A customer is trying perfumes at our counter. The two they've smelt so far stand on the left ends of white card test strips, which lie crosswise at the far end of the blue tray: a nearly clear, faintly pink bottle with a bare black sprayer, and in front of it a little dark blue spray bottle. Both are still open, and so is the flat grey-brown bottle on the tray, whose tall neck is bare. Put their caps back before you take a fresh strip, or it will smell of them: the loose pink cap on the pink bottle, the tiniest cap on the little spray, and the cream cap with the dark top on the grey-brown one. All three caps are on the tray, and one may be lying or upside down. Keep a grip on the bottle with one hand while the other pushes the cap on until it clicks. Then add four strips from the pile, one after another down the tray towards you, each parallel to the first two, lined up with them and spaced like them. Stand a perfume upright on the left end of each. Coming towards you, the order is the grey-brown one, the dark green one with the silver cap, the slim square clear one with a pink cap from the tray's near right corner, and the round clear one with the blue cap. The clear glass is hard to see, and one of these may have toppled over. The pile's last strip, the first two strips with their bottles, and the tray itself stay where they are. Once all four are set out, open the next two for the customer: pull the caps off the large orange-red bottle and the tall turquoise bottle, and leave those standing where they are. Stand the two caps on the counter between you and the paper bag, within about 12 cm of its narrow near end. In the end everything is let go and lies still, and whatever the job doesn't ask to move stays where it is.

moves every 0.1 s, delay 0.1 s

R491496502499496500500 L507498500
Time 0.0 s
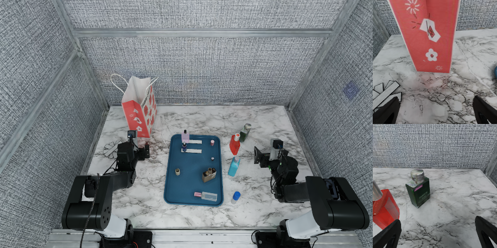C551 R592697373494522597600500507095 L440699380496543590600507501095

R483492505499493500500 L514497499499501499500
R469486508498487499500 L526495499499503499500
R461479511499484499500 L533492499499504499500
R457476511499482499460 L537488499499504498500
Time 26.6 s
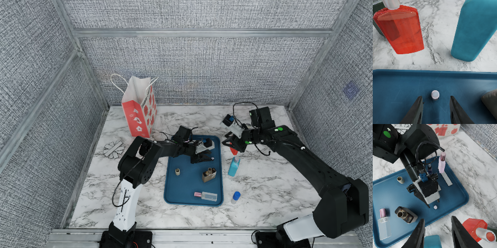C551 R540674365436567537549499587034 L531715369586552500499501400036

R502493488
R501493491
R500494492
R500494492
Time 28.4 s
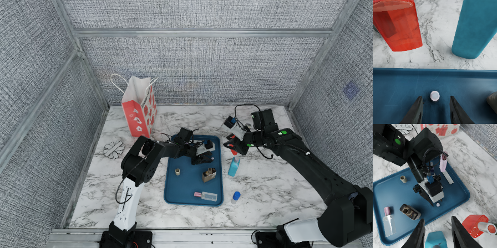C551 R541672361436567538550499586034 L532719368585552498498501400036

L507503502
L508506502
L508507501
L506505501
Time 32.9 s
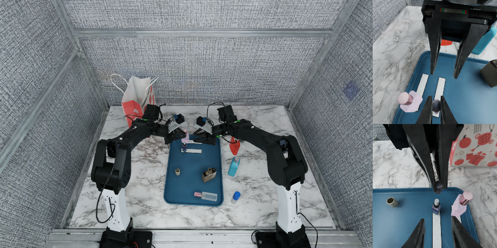C551 R507695382411546504504499600034 L499690383583553516518501402012

R482510501501489516500 L499493499
R487507498500491515500 L499493499
R489509498500491515500 L499493499
R492514497498492512500 L499494500
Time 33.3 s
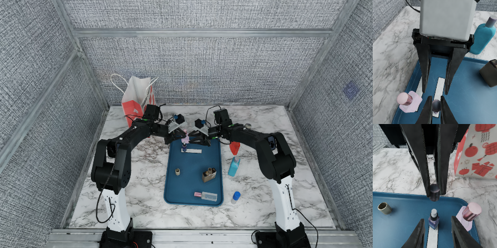C551 R502700384406534497496497600034 L499690383583553515517501401012

R494516495497495508500 L499494501
R495513494497496505500 L499496502
R496510494497497503500 L500498501
R496511495497498502500
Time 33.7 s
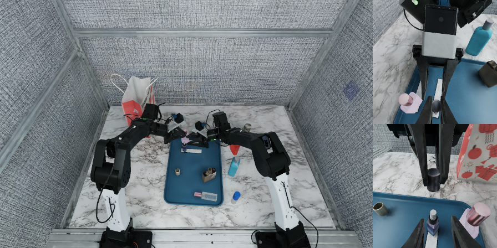C551 R500704384404527494492496600034 L499688383585551514516501401012

R496513494496498501500
R496515493496498501500
R496516493495498500500
R497514493496498500500
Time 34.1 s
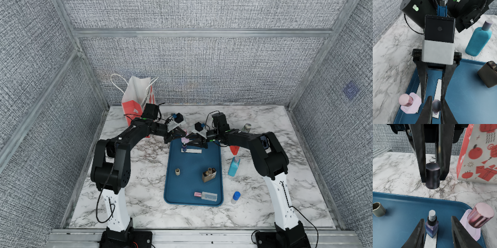C551 R499705384404526493492496600034 L499688383585551514516501401012

R498511494496499500500
R499508494496499500500
R500508494496499500500
R500509494496499500500
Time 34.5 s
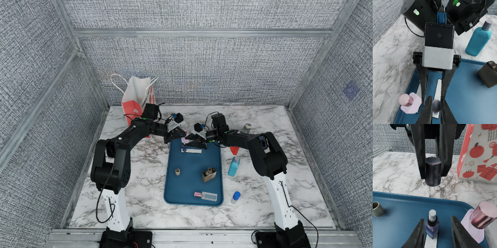C551 R499706384404525493492496600034 L499688383585551514516501401012

R500509494496499500500
R500507494496499500500
R500505496497499500500
R500502497
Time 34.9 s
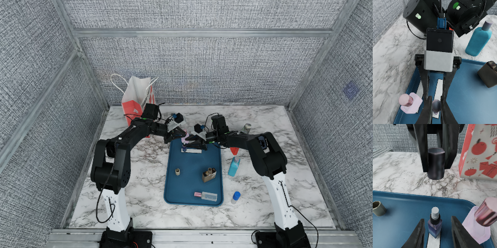C551 R499708383404525492492499600034 L499688383585551514516501401012

hold
hold
hold
hold
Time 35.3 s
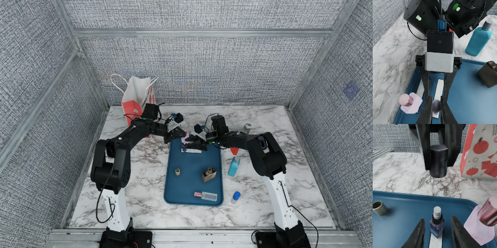C551 R499708383404525491491500600034 L499688383585551514516501401012

R496509500
R492517499
R491521500
R491520500
R495509503 L500507500
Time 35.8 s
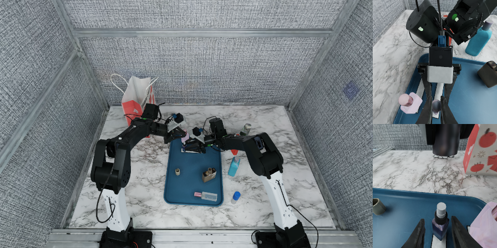C551 R497714381404525490490502599034 L499688383585551514516501401012

R497500506503501500500 L500513500
R499497507503502500500 L500514500
R499497506503502500500 L500517498
R499497506503502500500 L499517498
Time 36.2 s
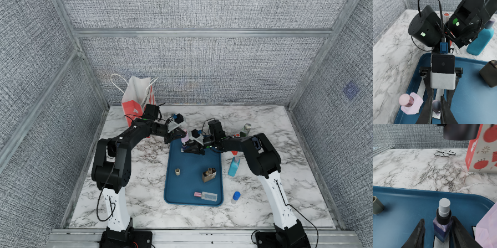C551 R496716381404525489489502599034 L499689383585551514516502401012

R500497506502502500500 L499516498
R500498505 L499516498
R500498505 L499515497
R500498504 L499515497
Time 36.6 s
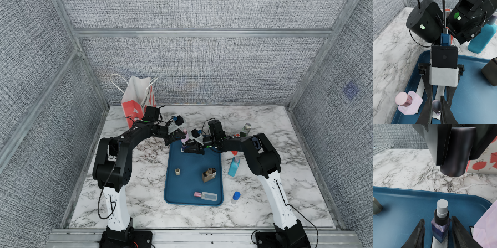C551 R496716381404525490490501600034 L499693384585551514516501401012

R500498503 L499514497
R500498503501500500466 L500512497
R500497502501500500466 L500509497
R500498501501500500479 L499507497
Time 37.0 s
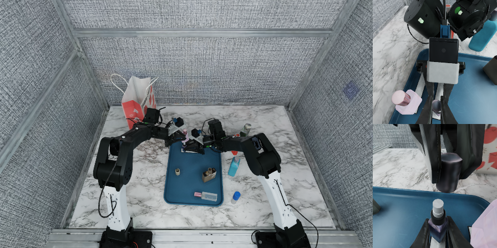C551 R496715382404525491491500600022 L499695384585551515516502401012

R500500499500499500479 L499506497
R500501499500499500479 L499507496
L499507496
L499506497
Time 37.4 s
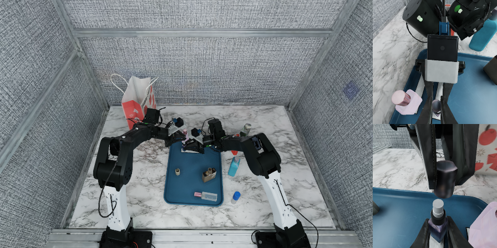C551 R495715382404525492491499600022 L499696383585551515516502401012

R500501498 L500503498
hold
hold
hold
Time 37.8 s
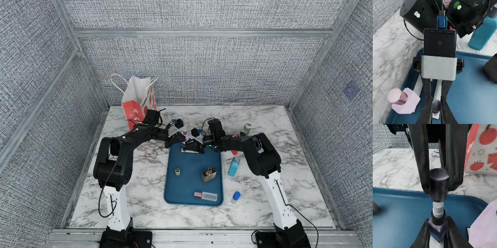C551 R495715382404525491491500600022 L499697383585551514516501401012

hold
hold
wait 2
L499502500
L497504500
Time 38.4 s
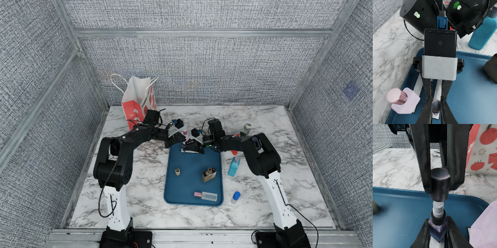C551 R495715382404525491491500600022 L499697383585551514516501401012

L497508501
L498511501
L498513502
L498514502
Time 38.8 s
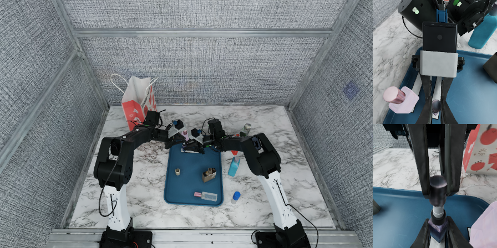C551 R495715382404525491490500600022 L499699382585551514516501401012

L498514502
L498514502
L497513502500499501490
R500498501 L497512501
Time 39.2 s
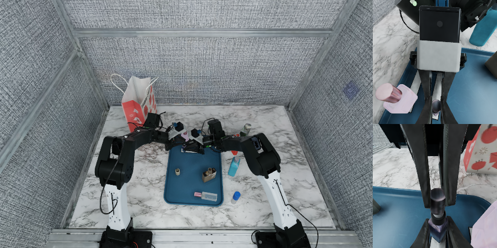C551 R495716382404525490490500600022 L499702382585551514516501401012

R500498501 L496511501499499502490
R500498501 L496512500498499503490
R500498500 L496512500497499503490
R500498501 L496511500497498503490
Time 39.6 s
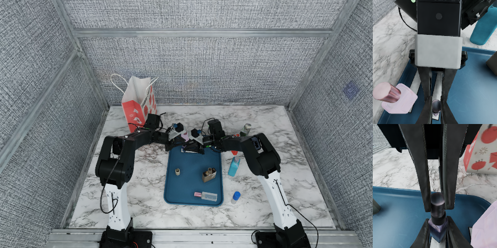C551 R495716382404525490490500600022 L499703382585551514516501401012

R500498500 L495514499496498504490
R500498500 L493519498494497505490
L492524496493497506490
R500498500 L491528494491496507490
R500498500 L489532493490496508490
L488535491489496509490
L489533491489496509490
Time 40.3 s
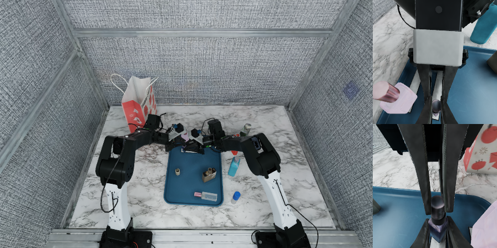C551 R495716382404525490490500600022 L499704382585551514515502401012

L489532491489496509490
L491524494492497506490
L494515497495497504490
L496507500497498502490
L498498502500499500490
L498499502
L498498502
L498498502
L498499502
L498499502
L498499502
L498499502
L498499502
L498498502
L498499502
L498499502
L498499502
L498499502
L498499501
L498499501
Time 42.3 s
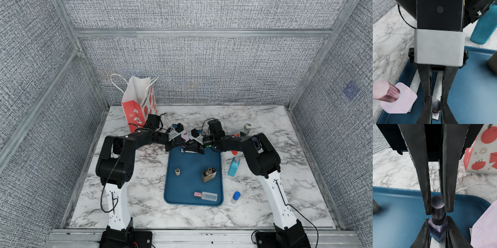C551 R495716382404525491490500600022 L499704382585551514516501401012

L499499501
L499498501
L499498501
L499498501
L499498501
L499498501
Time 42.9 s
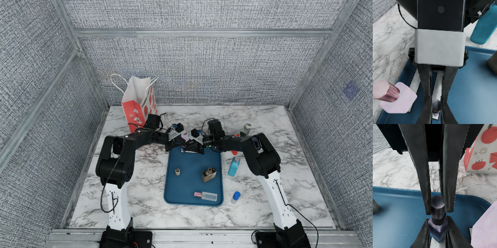C551 R495716382404525491490500600022 L499704382585551514516501401012

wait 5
R500500500500500500516 L499499501501500500524
R500500500500500500516 L500499501500500500524
R500500500500500500514 L500499501501501500519
R500503500 L506497497501503498500
R500507500 L509498494501504497500
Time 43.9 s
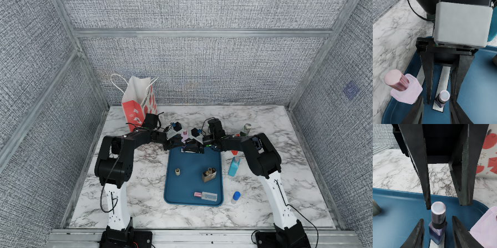C551 R495714382403524491490498599036 L496705384583554517520501402034

R500507500497501499500 L508498494501504497500
R501507500497501499500 L505493493500504498500
R500507500 L503489491499504498500
R505499499 L499485488497502503500
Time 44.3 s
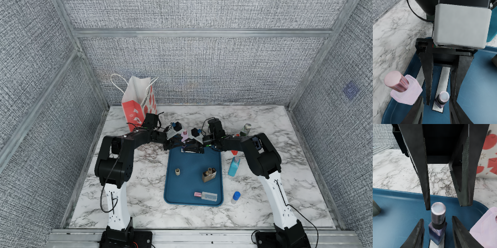C551 R495714382403524491490497599036 L496704384583554517519500402034

R510490499 L495480486497499508500
R516479502498501498500 L495478483496496514500
R520466507500501497500 L495482481495493520500
R525460511501502495500 L495491478494492524500
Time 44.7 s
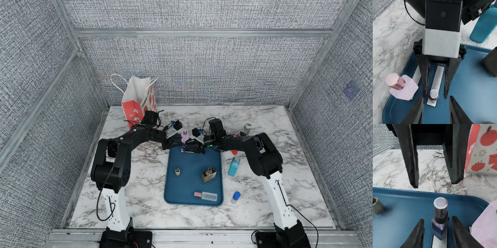C551 R497713381404526491491501600036 L495698380579559516520500402034

R526461513501503493500 L493499476492490526500
R528464512500503490500 L490506475491490527500
R530467512499504488500 L489509476491489527500
R533469511497505486500 L488510478491489526506
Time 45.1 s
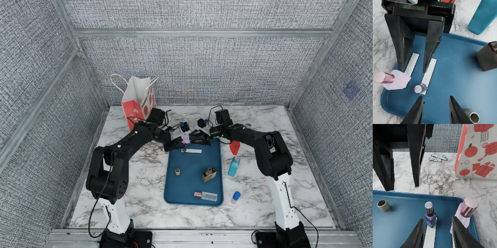C551 R505700386405531494493499600036 L496695373563576517525500403034

R536471510496505484500 L487509479492489525506
R532477506495504485500 L487507484493491521500
R533478506495504485500 L486509485493491520500
R534480505494505485500 L487511485493492520500
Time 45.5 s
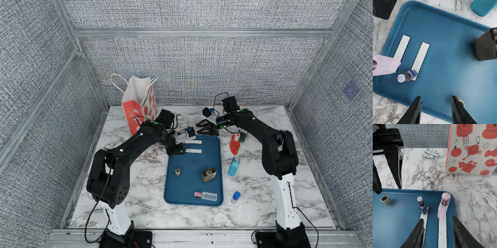C551 R513689392409541499498499600036 L496697367545588514531500405040

R534482506493505485500 L488514485492492519500
R537485504492507485500 L489514485492493519500
R538493502490508484500 L488515485492493519500
R539499499488509483500 L488517485491493520500
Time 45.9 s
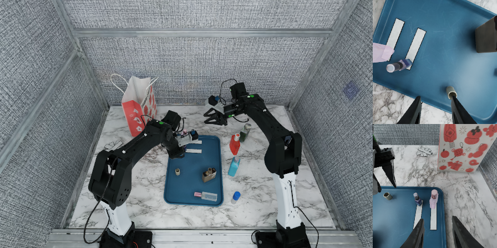C551 R522676397413549505504497600036 L495698362530595512536500407040

R539496499492511484500 L488519484490492520500
R539493498495514486500 L488519484490492521500
R538490497497515487500 L487517485490492521500
R539486487498518488500 L487516484490493521500
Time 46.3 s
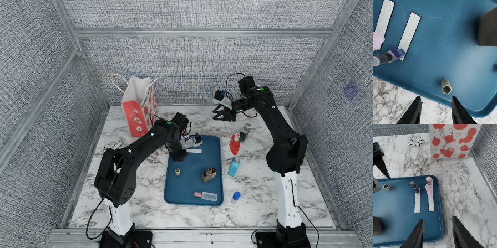C551 R533673398421560512514499599036 L494700359515599507540500408040

R540486478498520489500 L487516483489493522500
R535493476497519491500 L487516484490493520500
R532493480500519492500 L487517485490493520500
R532496482500519492500 L486518485490494520500
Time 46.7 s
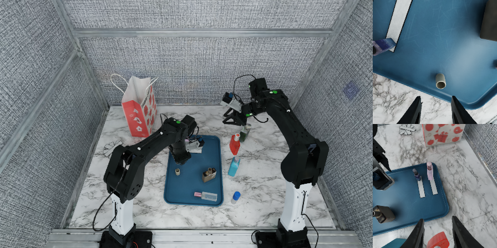C551 R543669389430568522530500595036 L494703355501600500544500410040

R531498480498519492500 L487517486490494519500
R532497478498519491500 L488521488492496515500
R532499475497519491500 L488524490494497511500
R532504473496519491500 L488525493496498508500
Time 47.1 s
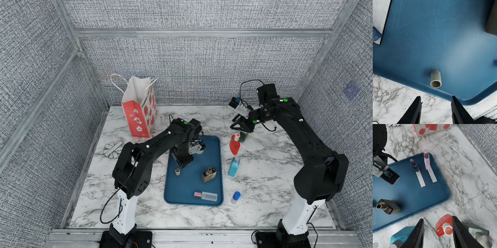C551 R551669380440574530544500590036 L494706353490599494548499412040

R532506472494519491500 L489522494496499507500
R532507471494519491500 L491518496497499506500
R532509469493519492500 L492514497498499506500
R533510466491520491500 L491514496497499506500
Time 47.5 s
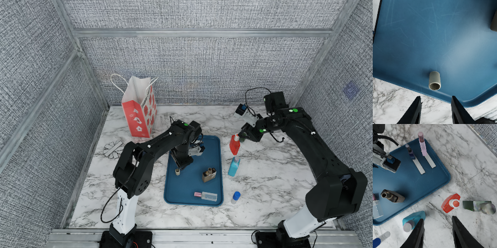C551 R559670370451580535558499582036 L493708352489599493548499412040

R534509464491521491500 L491514496497499506500
R532509467491519492500 L491513496497499506500
R533510465490520492500 L492512496497500506500
R533510463490520492500 L494507497498500504500
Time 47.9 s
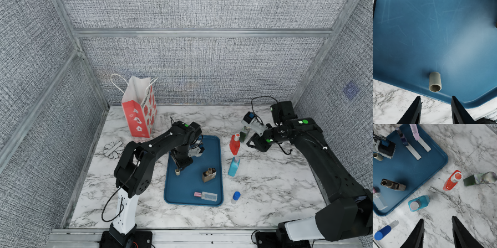C551 R567671360462585538570500571036 L492711352487599491549499413040

R531511465490518492500 L496503498
R529510466490517493500 L498500499
R527509470491516494500
R524509472491515495500
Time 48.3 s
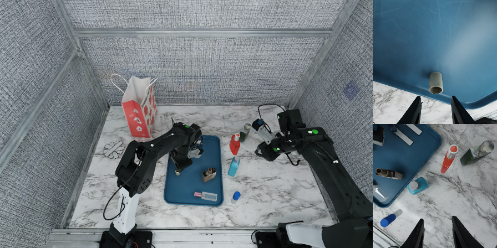C551 R574672350473589537580500559036 L491712352484598491549499413040

R521508475492513495500
R517506481493510496500
R515506484493509496500
R514506486494508496500
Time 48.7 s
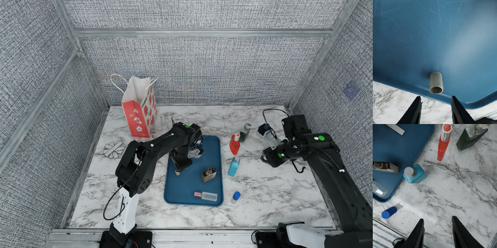C551 R578673344479591536586500551036 L491712352484598491549499413040

R513506486495507497500
R513505486495507497500
R513505487495507497500
R512505487495506497500
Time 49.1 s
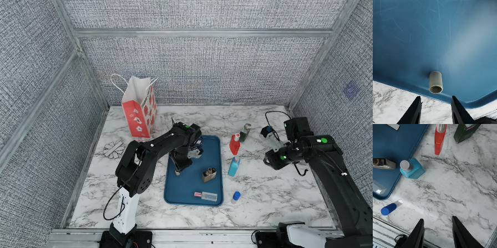C551 R580674341481592534588500547036 L491712351484598490549499413040

R511505488495506497500
R509504490496505497500
R507503493496504497500
R507504494497503498500
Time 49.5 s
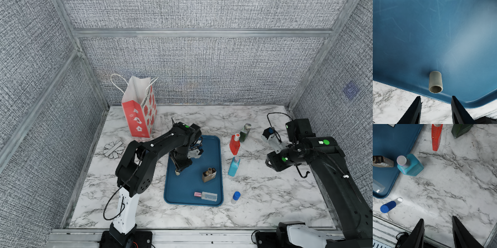C551 R582674339483593534590500544036 L491712351484598490549499413040

R506504495497502498500
R506504495497502498500
R504503496497502498500
R503502497
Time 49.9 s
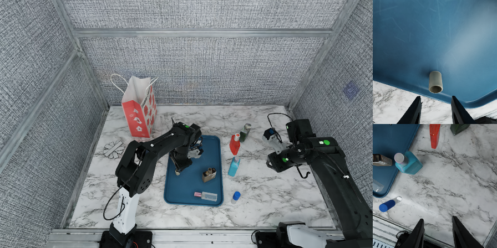C551 R583675338485593532590500543036 L491712351484598490549499413040

R502501498
hold
hold
hold
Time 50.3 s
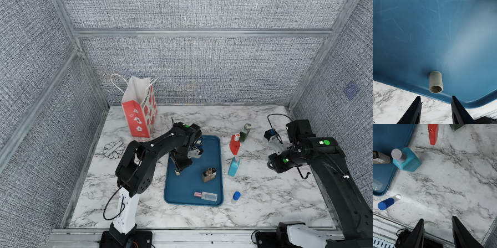C551 R583675337486594531591500542036 L491712351484598490549499413040

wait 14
L499507499
L498514499
L498515499
L497518498
L498518499
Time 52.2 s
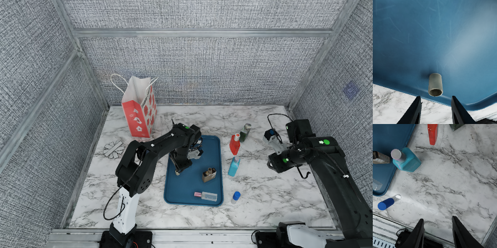C551 R584675338486594531591500542036 L490714351484598490549499413040

L498518499
L499517499
L499513499
L499512499
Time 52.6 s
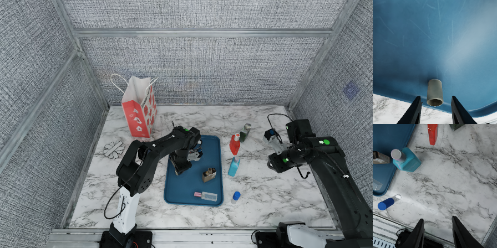C551 R584675338486594531591500542036 L490718351484598490549499413040

L498513499
L497514498501500500500
L497513498
L498510499
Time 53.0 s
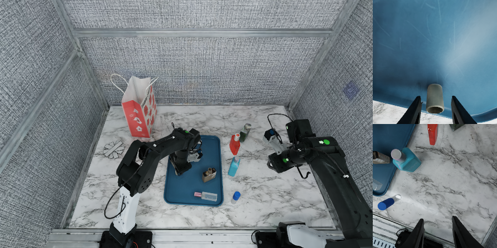C551 R584675338486594531591500542036 L490720350484598490549499413040

L499506501
L499505500
L498505499
L498505499
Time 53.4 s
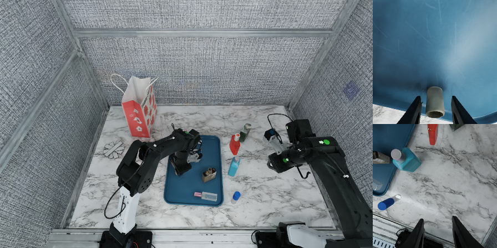C551 R584675338486594531591500542036 L490721351485598491549500413040

L498504499
L498503500500500501460
L499502500500500501460
L499501500500500501480
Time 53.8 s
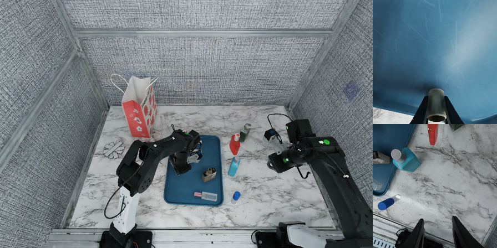C551 R584675338486594531591500542036 L490722350484598491549500413020

L499501500500500501480
L499501499499500501480
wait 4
L500489500500500500490
L500478501
L503468500502498497490
L506461500503496493490
